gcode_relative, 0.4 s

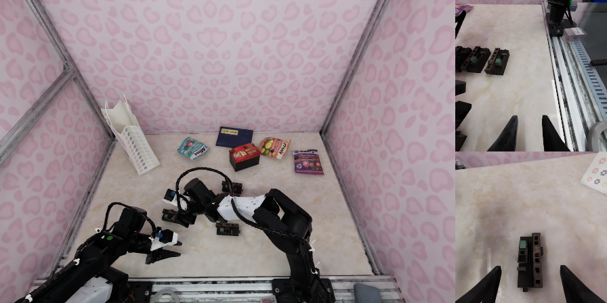R 262 139 75, 17 77 -62, 98 -21 0, 73. L 114 114 94, -1 -84 -54, -100 0 1, 31. Camera -121 -61 880, 65 0 -76, -1 -100 -1

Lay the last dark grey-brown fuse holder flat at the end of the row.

T1 G91 G1 X-2.2 Y-1.3 Z-39.4 A0.2 B0.2 C0.3 S72.9
T2 G91 G1 X0.0 Y0.0 Z0.0 A0.0 B0.0 C0.0 S32.2
